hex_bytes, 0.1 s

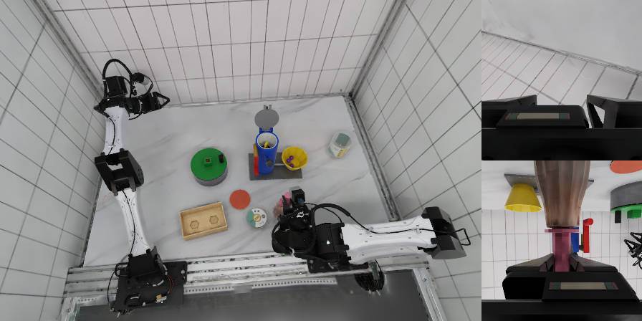R 132 763 302, -19 31 93, -98 -1 -20, 21. L -336 770 728, 58 53 62, -79 55 27, 66. Camera 933, -2 86 50, 100 2 0

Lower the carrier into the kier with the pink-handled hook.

8007FB8037FF7EF81EE0E8008008008008008004DE
